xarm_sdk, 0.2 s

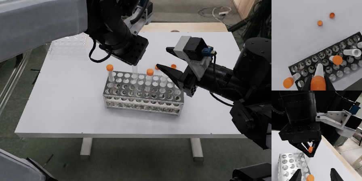R 267 -57 229, 58 81 -10, 76 -51 40, 44. L 321 21 186, 42 -26 -87, -55 -83 -2, 20. Camera -56 14 549, 59 0 -81, 0 -100 0
right.set_servo_cartesian([267.2, -57.2, 229.2, 103.4, -65.7, 131.9])
right.set_gripper_position(398)
left.set_servo_cartesian([321.3, 21.4, 185.9, -178.4, -29.7, -34.4])
left.set_gripper_position(179)

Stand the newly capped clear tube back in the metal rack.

right.set_servo_cartesian([267.2, -57.2, 229.3, 103.2, -65.7, 131.9])
right.set_gripper_position(400)
left.set_servo_cartesian([323.8, 21.3, 184.1, -178.4, -32.3, -34.4])
left.set_gripper_position(69)
